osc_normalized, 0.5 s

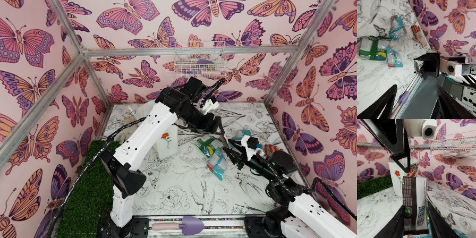R 258 -132 246, 68 73 -5, 74 -68 4, 41. L 277 -64 316, -9 -71 -70, -53 -56 63, 75. Camera -52 69 798, 64 0 -77, -1 -100 -1

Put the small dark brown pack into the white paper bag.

[-0.003, -0.001, 0.006, 0.000, -0.009, 0.000, 0.23, -0.012, -0.163, -0.147, 0.004, -0.002, 0.011, -0.48]
